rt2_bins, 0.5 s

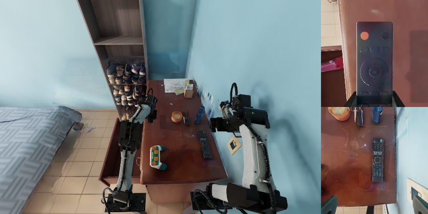R 270 -274 305, 45 1 -89, -3 -100 -2, 94. L 533 110 78, 39 -2 -92, -8 -100 -1, 39. Camera -96 43 839, 70 -1 -72, -2 -100 0

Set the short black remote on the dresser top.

0 128 128 128 128 128 128 0 129 126 104 128 128 125 180
